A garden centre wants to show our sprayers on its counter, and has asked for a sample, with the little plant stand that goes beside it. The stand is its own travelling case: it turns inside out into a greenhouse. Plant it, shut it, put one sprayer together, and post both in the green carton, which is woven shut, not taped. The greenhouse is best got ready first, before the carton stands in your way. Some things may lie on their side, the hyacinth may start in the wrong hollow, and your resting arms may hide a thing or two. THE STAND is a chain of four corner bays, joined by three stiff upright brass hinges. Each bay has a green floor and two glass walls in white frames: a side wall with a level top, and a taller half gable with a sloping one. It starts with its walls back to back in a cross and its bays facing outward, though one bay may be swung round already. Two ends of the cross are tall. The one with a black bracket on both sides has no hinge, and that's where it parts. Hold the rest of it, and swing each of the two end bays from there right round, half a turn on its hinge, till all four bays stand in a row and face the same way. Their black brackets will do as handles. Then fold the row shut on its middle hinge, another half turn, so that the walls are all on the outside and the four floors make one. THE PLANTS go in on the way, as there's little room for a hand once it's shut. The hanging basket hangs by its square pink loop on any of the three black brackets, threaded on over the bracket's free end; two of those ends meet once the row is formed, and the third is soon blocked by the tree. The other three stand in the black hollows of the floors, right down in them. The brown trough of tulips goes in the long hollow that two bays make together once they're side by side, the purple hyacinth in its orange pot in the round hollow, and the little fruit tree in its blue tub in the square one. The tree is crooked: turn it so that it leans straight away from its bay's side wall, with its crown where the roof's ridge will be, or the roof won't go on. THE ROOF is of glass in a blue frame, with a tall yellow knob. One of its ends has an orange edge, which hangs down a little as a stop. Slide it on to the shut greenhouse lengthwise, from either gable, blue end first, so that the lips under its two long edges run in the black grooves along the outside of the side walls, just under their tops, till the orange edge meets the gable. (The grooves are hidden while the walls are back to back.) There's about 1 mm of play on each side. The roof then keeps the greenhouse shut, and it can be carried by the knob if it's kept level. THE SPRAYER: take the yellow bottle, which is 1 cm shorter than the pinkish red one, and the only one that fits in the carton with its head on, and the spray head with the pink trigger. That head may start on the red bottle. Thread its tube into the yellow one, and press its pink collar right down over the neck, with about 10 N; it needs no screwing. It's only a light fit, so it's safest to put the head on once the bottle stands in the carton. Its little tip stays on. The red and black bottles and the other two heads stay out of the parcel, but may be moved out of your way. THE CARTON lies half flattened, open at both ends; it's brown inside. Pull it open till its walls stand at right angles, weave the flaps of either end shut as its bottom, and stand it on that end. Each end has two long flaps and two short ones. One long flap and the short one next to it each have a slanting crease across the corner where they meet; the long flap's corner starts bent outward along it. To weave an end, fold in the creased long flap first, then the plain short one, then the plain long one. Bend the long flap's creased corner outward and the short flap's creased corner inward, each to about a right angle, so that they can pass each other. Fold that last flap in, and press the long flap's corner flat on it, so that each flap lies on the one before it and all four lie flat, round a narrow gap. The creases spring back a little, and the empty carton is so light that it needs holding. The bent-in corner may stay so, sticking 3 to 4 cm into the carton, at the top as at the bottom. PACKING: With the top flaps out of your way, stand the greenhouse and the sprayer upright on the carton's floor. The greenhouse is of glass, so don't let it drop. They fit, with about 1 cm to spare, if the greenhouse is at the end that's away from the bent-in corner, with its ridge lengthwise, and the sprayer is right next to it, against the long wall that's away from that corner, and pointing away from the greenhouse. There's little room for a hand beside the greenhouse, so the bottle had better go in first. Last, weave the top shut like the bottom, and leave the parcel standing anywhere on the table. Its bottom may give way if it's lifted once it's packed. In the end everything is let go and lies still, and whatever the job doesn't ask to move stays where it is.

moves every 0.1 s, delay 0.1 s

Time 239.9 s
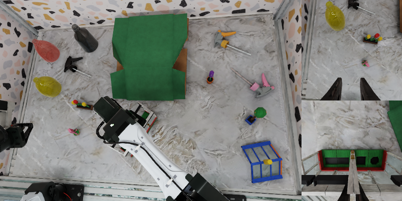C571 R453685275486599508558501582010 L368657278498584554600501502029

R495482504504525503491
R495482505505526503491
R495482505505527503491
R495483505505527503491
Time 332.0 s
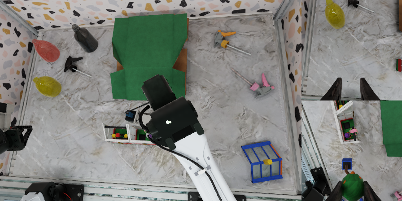C571 R484654270480598503523502597034 L369656276498585552600501502029

R469492492503496502490 L499505508
R471493493503497502490 L499505508
R468493493504497503490 L499504508
R460493491504495503490 L499503506
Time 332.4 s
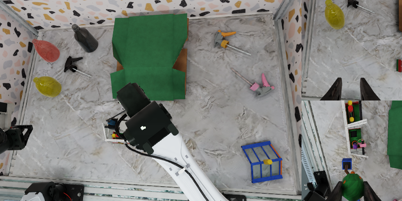C571 R473655267481598500515503599034 L369656277498585553600501501029

R469493492503496503490 L499502504
R469496495503497503490 L500501502
R468499495503497503490 L500501502
R468500496503497503490 L500502501
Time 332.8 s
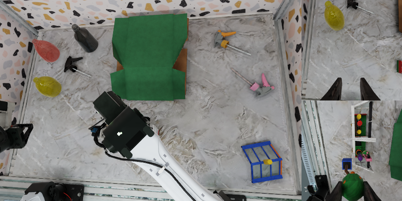C571 R463656264482598498508503600034 L369656277499585553600501501029

R476498507503497504490
R488495519504500505490
R495492525504501505490
R498491522504501505490
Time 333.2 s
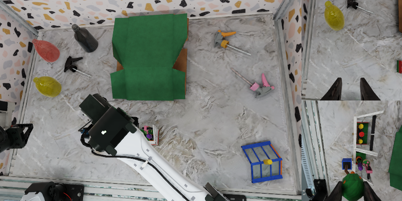C571 R457659267482598498505503600034 L369656277499584553600501501029

R498492518503500504490
R498492513503499504490
R498492512503499504490
R499492511502499504490
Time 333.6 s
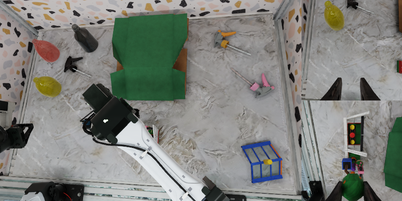C571 R457659272481598499506502600034 L369657278499585553600501501029

R499491511502499504490
R499492511502499504490
R498492509502499504490
R498491505502499504490
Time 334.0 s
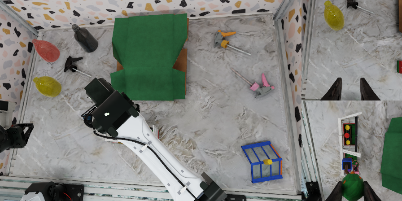C571 R457660275481598500506501600034 L369657278499585553600501501029

R498491503502499504490
R499490501502499504490
R499490501501499504490
R499490501501499504490
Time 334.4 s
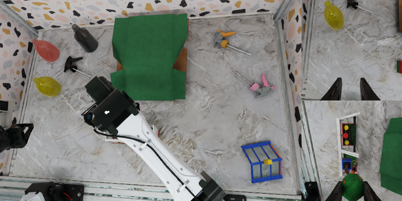C571 R457660276481598500505501600034 L369657278499585553600501501029

R499491501501499503490
R499492500501500503490
R499492500501500503490
R499491500501500503490
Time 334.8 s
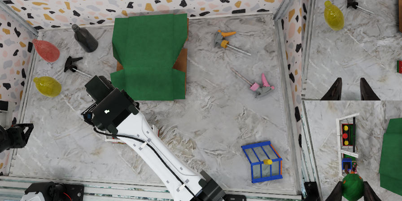C571 R457659276481598500505501600034 L369657278499585553600501501029

R499491500501500503490
R499491500501500503490
R500492499501500503490
R500492499501500503490
R500492499501500503490
R500492499501500503490
R500492499501500503490
R500492499501500503490
R500492499501500503490
R500492500501500503490
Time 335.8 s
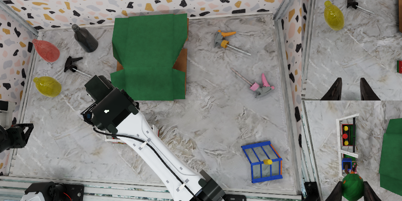C571 R456659276480598500505501600034 L369657278499585553600501501029

R500493500502500503490
R500493500
R500494499
R501494498
R501494498
R501495498
R501494498
R501494498
R501494498
R501494498
R501494498
R501502498
R502511499
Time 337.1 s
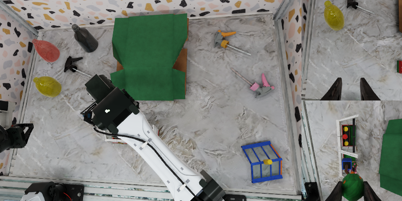C571 R456658276479598500505501600034 L369657278499585553600501501029

R501524499
R499532502
R496536504
R494534505502500502490
